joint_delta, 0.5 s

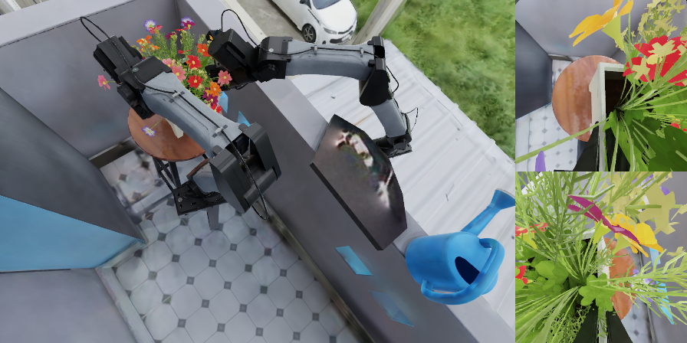R joints 66 138 128 -38 14 50, 287 247 148, 48 50 -72, 30 -87 -39, 8. L joints 29 62 52 -54 18 0, 245 388 169, 52 -7 -85, 34 -90 28, 8. Camera -199 342 769, 28 -23 -93, -30 -94 15

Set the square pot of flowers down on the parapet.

R498372546292652667497 L309628794373533499495
